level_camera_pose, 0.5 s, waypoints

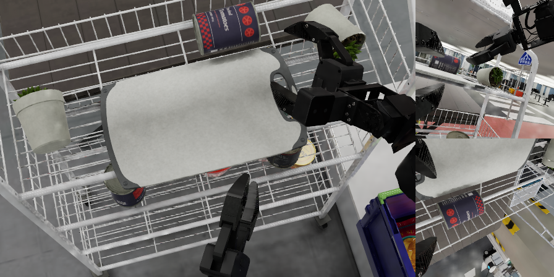R 108 969 485, -62 47 63, 19 -68 70, 91. L 69 1035 279, 29 -7 95, 32 95 -3, 46. Camera 1093, 0 95 33, 100 0 0
R527742371438547563519432570091 L517759320529493595532595497046

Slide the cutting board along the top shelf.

R521745381444559558495428569091 L530762332538501593507600496045
